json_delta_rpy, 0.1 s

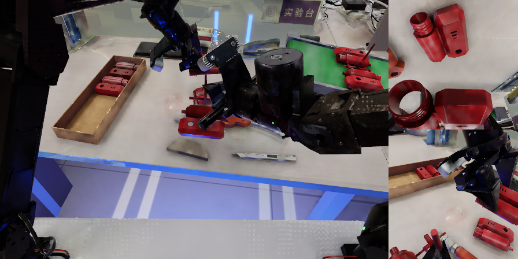R 269 -26 171, 73 62 -30, 68 -72 16, 4. L 438 -10 128, 17 -51 -84, 99 10 14, 67. Camera -143 -15 491, 69 3 -73, 2 -100 -2

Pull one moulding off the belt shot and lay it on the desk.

{"right": {"grip": 0.00}, "left": {"position": {"x": 20.1, "y": 9.8, "z": -14.0}, "rotation": {"roll": 0.1, "pitch": 2.2, "yaw": 5.5}, "grip": 0.30}}
